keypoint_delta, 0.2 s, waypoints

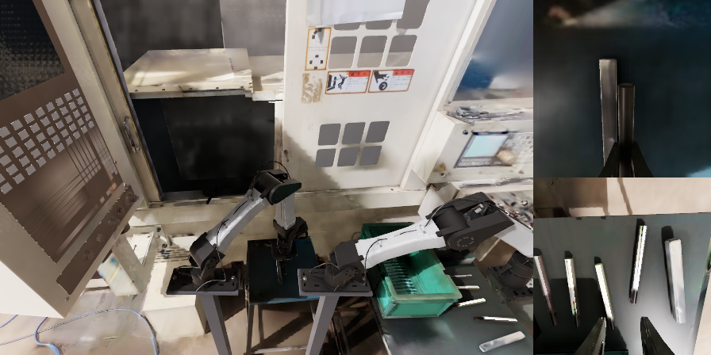R 721 782 392, 15 99 -3, 3 -4 -100, 32. L 68 971 656, -1 99 15, 100 0 9, 12. Camera 890, 0 62 78, 100 0 0

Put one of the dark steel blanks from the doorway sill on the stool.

R513523487507498500503501509 L501499501487501499510501501
